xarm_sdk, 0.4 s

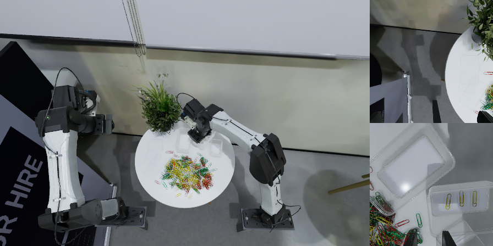R 334 -17 107, 17 14 -98, 72 -70 2, 26. L 271 352 306, 47 -1 -88, 1 -100 2, 92. Camera -106 18 924, 53 3 -84, 2 -100 -2
right.set_servo_cartesian([333.8, -16.9, 106.8, 178.6, -12.2, 46.1])
right.set_gripper_position(239)
left.set_servo_cartesian([270.6, 351.9, 306.3, 178.8, -28.3, 1.3])
left.set_gripper_position(850)

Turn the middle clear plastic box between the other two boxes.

right.set_servo_cartesian([329.6, -19.9, 93.9, 180.1, -10.7, 46.3])
left.set_servo_cartesian([270.9, 351.9, 306.5, 178.9, -28.4, 1.3])
